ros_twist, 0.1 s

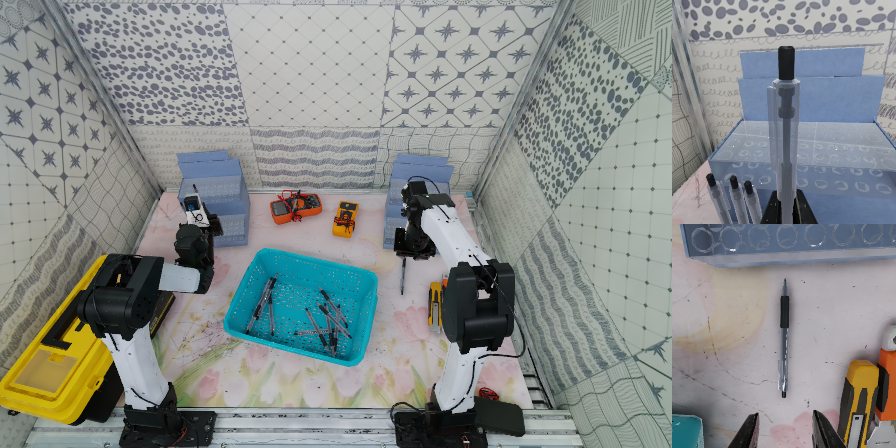R 394 -272 122, 15 -3 -99, -17 -99 1, 33. L 524 316 172, 97 25 3, 25 -97 -4, 8. Camera -115 -67 888, 63 0 -78, 0 -100 1

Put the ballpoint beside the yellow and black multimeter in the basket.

right_twist: {linear: {x: -0.001, y: -0.006, z: -0.076}, angular: {x: 0.06, y: -0.01, z: -0.04}}
right_gripper: {position: 0.022}
left_twist: {linear: {x: 0.037, y: 0.009, z: -0.003}, angular: {x: 0.00, y: 0.07, z: -0.01}}
left_gripper: {position: 0.000}
